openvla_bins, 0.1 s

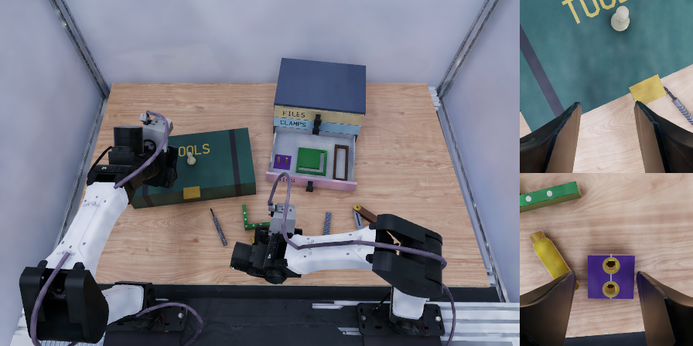R 45 201 971, 8 -19 98, 99 8 -7, 59. L -241 -3 957, 21 -20 96, 96 23 -16, 51. Camera 974, -1 -52 -85

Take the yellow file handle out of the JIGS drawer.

128 128 129 128 128 128 171 128 128 128 128 128 128 151
